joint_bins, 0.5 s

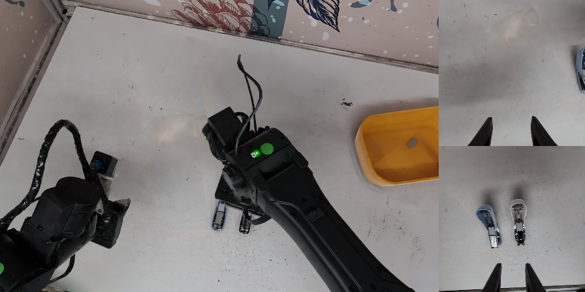R joints 44 122 113 -79 1 50, 302 -18 120, 2 0 -100, -11 -99 0, 28. L joints -25 56 39 -39 -8 -13, 245 219 133, 57 -10 -82, -17 -99 1, 44. Camera 157 5 760, 35 7 -93, 21 -98 0

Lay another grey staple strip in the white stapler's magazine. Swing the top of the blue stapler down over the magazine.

102 109 100 151 142 124 76 102 186 163 122 119 95 116
